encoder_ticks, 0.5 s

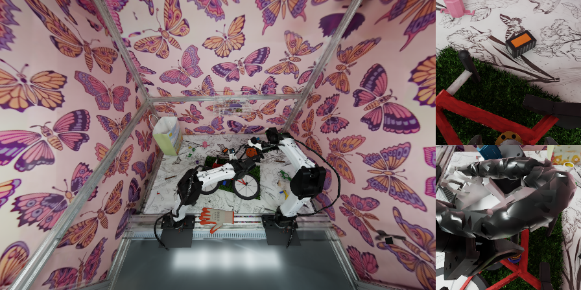R joints 7 102 94 -72 -61 -78, 331 -123 259, -1 88 -47, 100 2 0, 93. L joints -62 116 97 -51 -50 -65, 326 -26 169, 78 18 -60, 23 -97 0, 44. Camera -116 49 883, 64 1 -77, 0 -100 -2
2127,3204,3114,1225,1355,1157,93,1343,3369,3150,1465,1476,1310,44

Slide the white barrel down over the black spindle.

2077,3220,2971,1328,1192,1089,93,1277,3343,3241,1275,1451,1184,45
